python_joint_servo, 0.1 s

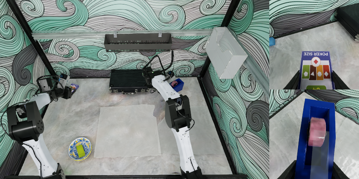R joints 19 138 126 -70 45 67, 505 -264 131, 32 -64 -70, -82 -56 13, 56. L joints 16 116 80 -6 30 25, 533 368 119, 75 -31 -59, -38 -93 1, 53. Camera -131 -61 896, 65 1 -76, 0 -100 -1
right.servo_j([0.325, 2.403, 2.191, -1.220, 0.778, 1.165])
right.gripper.move(0.056)
left.servo_j([0.280, 2.030, 1.391, -0.109, 0.515, 0.434])
left.gripper.move(0.053)

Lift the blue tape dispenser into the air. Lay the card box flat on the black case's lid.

right.servo_j([0.329, 2.355, 2.126, -1.154, 0.785, 1.120])
right.gripper.move(0.015)
left.servo_j([0.257, 2.038, 1.396, -0.104, 0.493, 0.412])
left.gripper.move(0.012)
